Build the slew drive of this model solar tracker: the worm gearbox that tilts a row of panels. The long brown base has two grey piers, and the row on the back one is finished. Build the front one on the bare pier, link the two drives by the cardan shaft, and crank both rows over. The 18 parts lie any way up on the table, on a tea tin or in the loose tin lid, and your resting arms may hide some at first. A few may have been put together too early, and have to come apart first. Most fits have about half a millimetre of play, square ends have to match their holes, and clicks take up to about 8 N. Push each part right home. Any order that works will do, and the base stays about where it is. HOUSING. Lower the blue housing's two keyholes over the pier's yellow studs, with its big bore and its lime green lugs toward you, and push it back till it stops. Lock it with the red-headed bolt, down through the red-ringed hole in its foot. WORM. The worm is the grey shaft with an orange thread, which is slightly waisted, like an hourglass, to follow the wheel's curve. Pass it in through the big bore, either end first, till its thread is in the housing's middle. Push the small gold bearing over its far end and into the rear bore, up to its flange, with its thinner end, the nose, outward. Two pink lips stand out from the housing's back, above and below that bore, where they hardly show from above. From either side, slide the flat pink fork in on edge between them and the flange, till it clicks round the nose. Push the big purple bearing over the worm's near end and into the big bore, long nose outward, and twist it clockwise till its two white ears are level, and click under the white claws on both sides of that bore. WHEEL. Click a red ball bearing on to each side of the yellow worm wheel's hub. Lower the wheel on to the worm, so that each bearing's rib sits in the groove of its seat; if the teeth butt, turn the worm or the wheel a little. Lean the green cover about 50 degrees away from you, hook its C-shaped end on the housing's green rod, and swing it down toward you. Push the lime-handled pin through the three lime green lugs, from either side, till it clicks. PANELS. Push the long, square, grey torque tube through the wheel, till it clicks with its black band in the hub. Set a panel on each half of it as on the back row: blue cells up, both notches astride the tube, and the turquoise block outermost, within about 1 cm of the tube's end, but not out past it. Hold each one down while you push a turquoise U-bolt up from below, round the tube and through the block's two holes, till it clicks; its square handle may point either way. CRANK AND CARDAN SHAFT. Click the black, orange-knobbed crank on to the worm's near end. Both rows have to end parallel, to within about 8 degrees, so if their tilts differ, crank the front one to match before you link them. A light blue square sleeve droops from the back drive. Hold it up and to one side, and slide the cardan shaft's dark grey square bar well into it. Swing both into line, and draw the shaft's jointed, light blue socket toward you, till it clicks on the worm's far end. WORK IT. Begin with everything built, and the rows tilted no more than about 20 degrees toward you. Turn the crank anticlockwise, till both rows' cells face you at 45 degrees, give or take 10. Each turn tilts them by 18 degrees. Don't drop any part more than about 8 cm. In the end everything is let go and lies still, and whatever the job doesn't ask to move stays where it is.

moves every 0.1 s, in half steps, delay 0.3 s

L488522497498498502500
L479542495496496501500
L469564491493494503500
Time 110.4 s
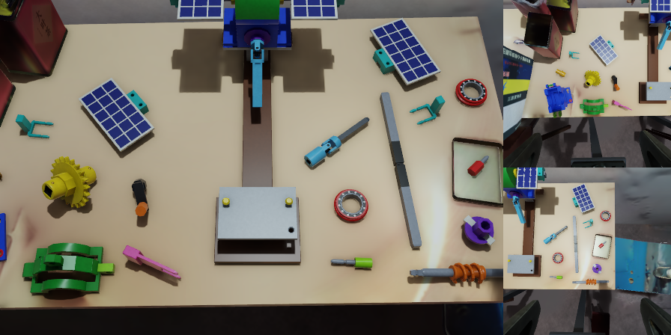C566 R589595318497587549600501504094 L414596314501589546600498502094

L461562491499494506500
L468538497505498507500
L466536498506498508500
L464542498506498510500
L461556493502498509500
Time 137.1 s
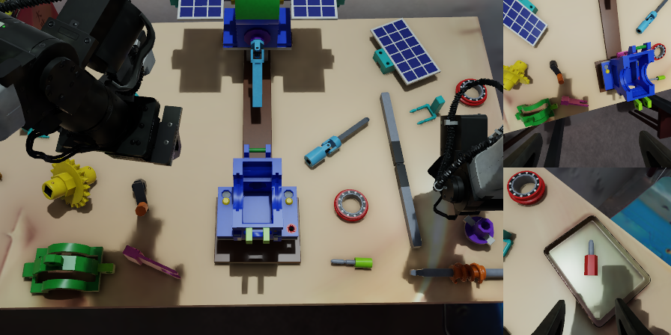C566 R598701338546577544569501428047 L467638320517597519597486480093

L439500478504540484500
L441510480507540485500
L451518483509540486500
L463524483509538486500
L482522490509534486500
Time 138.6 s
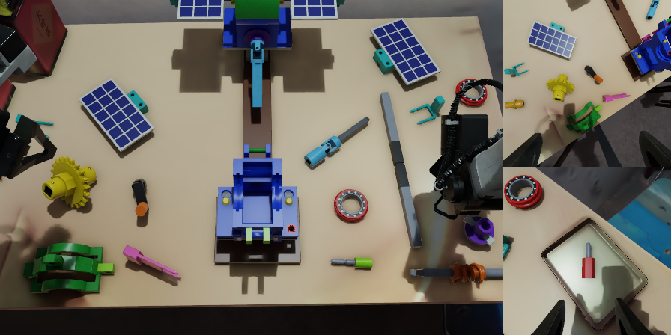C566 R599701338547576544568501427047 L432636321530591529586487450093

L524510495503512486500
L524512495501510486500
L524512493501510488500
L524512493501508488500
L522508495500506490500
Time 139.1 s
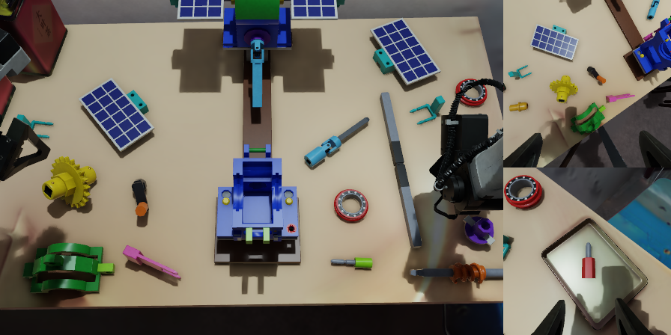C566 R599701338547576544568501427047 L430637322531590530585488448093

L516502500500506492500
L512498503501504494500
L506500501
hold
hold
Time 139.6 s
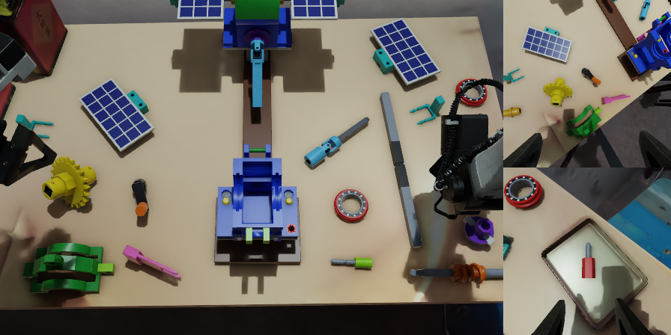C566 R599701338547576544568501427047 L432638321536588530582485446093

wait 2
R503506505498498498500
R506512510
R509518512
R513522517499498496500
R511524523
R512522527
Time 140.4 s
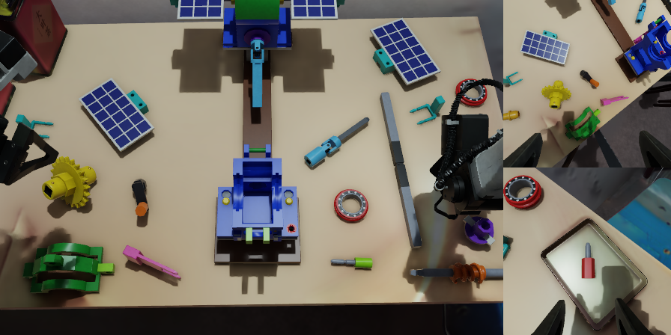C566 R600701338547576544568500426047 L433638321537588530582484445093

R512520527
R513520525
R513522525
R510522527
R509522525
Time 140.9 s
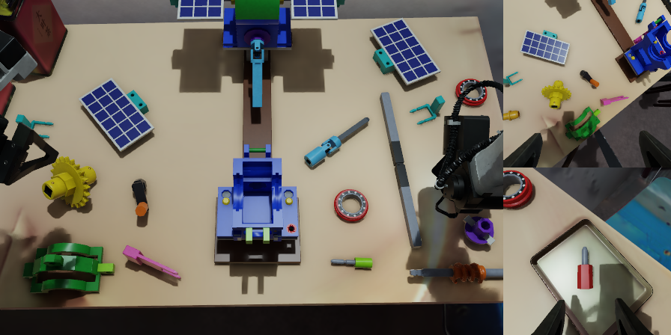C566 R602705340548576543567499426047 L433638321537588530582484445093

R507520524
R506514520
R506514520
R508516520
R505518522
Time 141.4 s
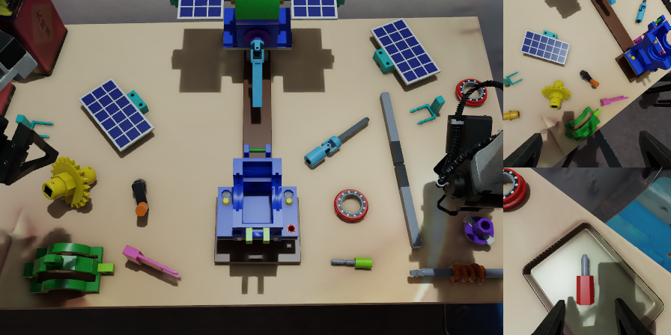C566 R604708342549576543567499426047 L433638321537588530582484445093

R504516517
R501510515
R499508512
R499508512
R499508512
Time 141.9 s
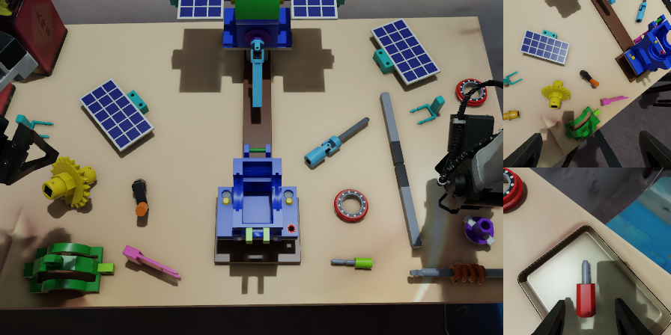C566 R606710343549576543567499426047 L433638321537588530582484445093

R500506510
R501502506
R501500504
hold
hold
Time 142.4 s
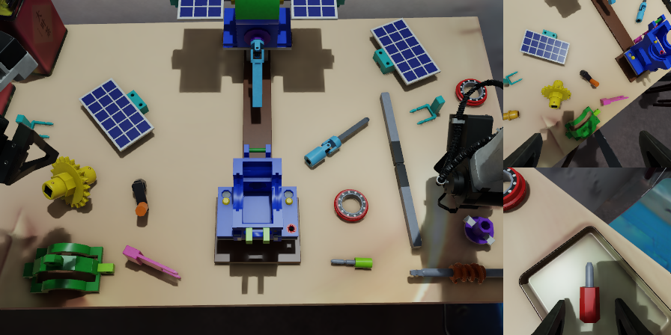C566 R605711344548576544568499427047 L433638321537588530582484445094

hold
R500502500500500500460
R500502500500500500460
R500500500500500498476
R500500498500500500484
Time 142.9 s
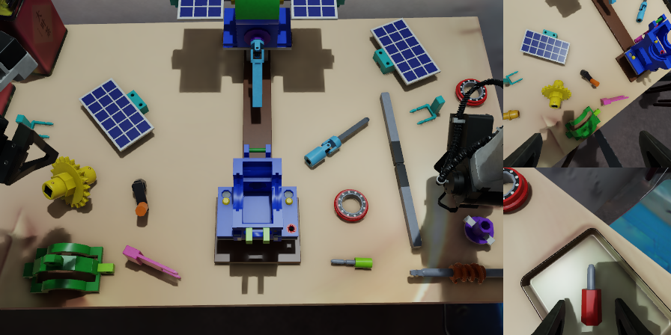C566 R606711345548576544569499427036 L433638321537588530582484445094

R500500498500500500484
R500500498500500500484
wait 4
R498490498
R498478498
R498458498
R499440496
R481430502496500507490
R462434504492498517490
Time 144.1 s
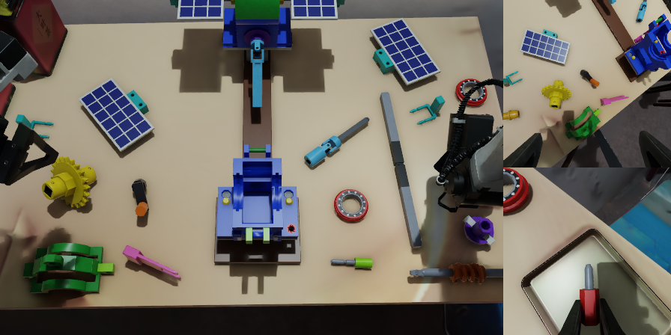C566 R606711345548576545569499427017 L433638321537588530582484445094

R433458495483496529490
R413476486477496538490
R396482480474496543490
R389482473471500547490
R416480473476502535490
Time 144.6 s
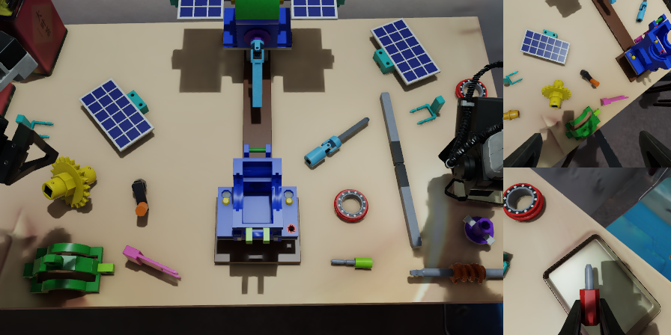C566 R602702345542580542569501428017 L433638321537588530582484445094

R417476467474506535490
R415470458471508537490
R424468464476506532490
R418460463476506532490
R414458456472508533490
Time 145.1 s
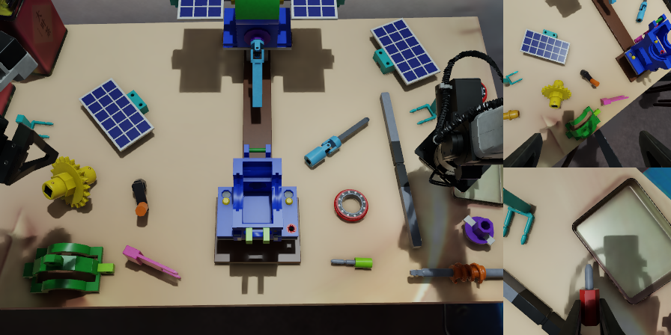C566 R587702342523593530570506428017 L433638321537588530582484445094

R423460458475508529490
R420456455473508531490
R415454448468510532490
R424456454471508528490
R417452448471508530490
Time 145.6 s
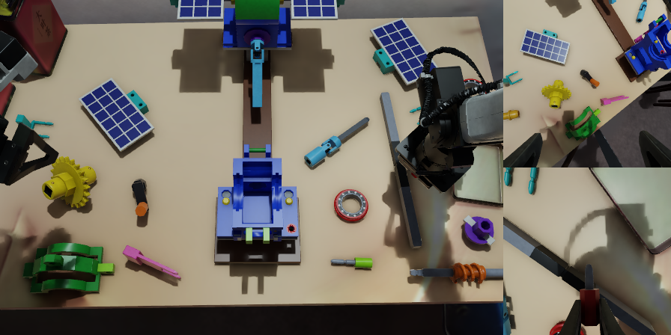C566 R574699337506598517567509426017 L433638321537588530582484445094

R412448443468510534490
R422450447471508530490
R415446448468508532490
R412444443466510533490
R422446447469508530490
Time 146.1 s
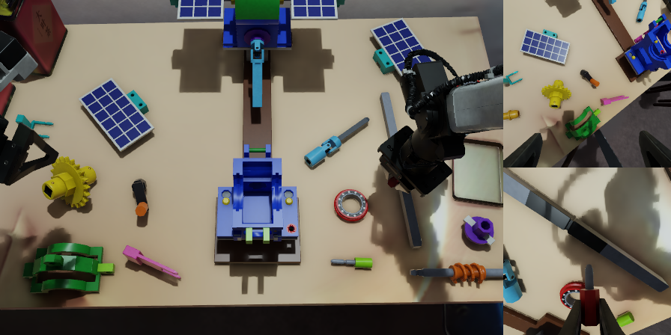C566 R561696331490599503563508423017 L433638321537588530582484445094

R417446442466508531490
R411446439464508533490
R428450449469508528490
R429454449468508525490
R432456448465508527490
